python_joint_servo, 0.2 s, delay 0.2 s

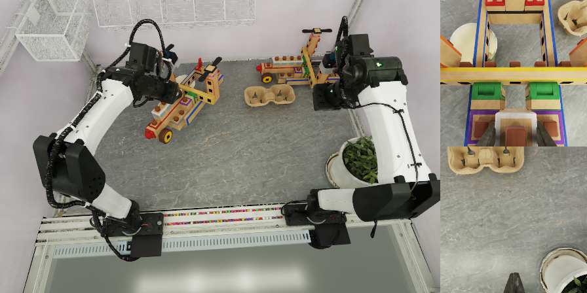R joints 1 72 86 -79 1 1, 265 -303 272, 41 0 -91, 0 -100 0, 0. L joints -18 89 81 -45 13 7, 381 138 221, 47 -39 -79, -52 -85 11, 31. Camera -163 7 844, 47 -1 -88, -6 -100 -2
right.servo_j([0.011, 1.258, 1.498, -1.383, 0.010, 0.010])
right.gripper.move(0.000)
left.servo_j([-0.306, 1.561, 1.413, -0.778, 0.235, 0.124])
left.gripper.move(0.031)

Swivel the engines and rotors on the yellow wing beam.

left.servo_j([-0.309, 1.535, 1.377, -0.678, 0.039, 0.014])
left.gripper.move(0.000)
